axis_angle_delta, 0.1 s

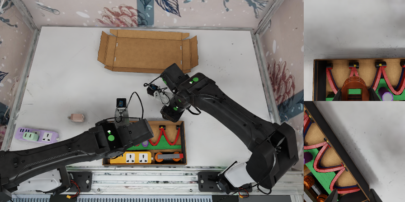R 242 -83 120, 1 24 -97, 84 -53 -12, 42. L 183 75 131, 51 -1 -86, 1 -100 1, 33. Camera -12 -4 847, 38 -2 -92, 0 -100 2

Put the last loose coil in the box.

right position: 3.4 -0.6 0.6; rotation: 0.31 -0.12 -0.94 10.5; gripper: 4.2
left position: -0.5 -2.6 -1.2; rotation: 0.72 -0.37 0.59 1.7; gripper: 0.0
